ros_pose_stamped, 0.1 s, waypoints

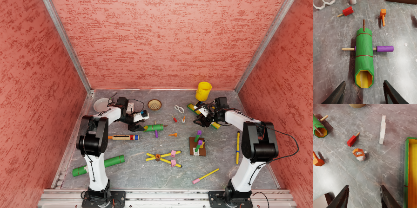R 421 -200 74, 34 60 -72, 80 -59 -11, 45. L 385 137 61, 7 -70 -71, -100 -10 0, 58. Camera -116 61 883, 63 -1 -77, 0 -100 1
right_pose: {position: {x: 0.4213, y: -0.1999, z: 0.0743}, orientation: {x: -0.837, y: -0.400, z: -0.307, w: 0.211}}
right_gripper: {position: 0.0445}
left_pose: {position: {x: 0.3852, y: 0.1369, z: 0.0615}, orientation: {x: 0.685, y: -0.620, z: 0.282, w: 0.258}}
left_gripper: {position: 0.0580}

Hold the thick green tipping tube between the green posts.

right_pose: {position: {x: 0.4334, y: -0.1781, z: 0.0636}, orientation: {x: -0.804, y: -0.456, z: -0.323, w: 0.204}}
right_gripper: {position: 0.0450}
left_pose: {position: {x: 0.3851, y: 0.1373, z: 0.0609}, orientation: {x: 0.688, y: -0.620, z: 0.278, w: 0.254}}
left_gripper: {position: 0.0590}
